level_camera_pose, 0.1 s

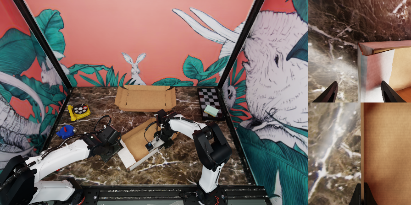R 33 830 361, -28 94 -18, -59 -2 81, 3. L -202 814 333, 16 95 28, 76 -30 57, 70. Camera 870, 0 77 64, 100 0 0
R508708340472594482441498581003 L449704333516595528576470557070

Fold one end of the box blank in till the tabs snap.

R508708340472594482441498581000 L447704334511594531576472558070
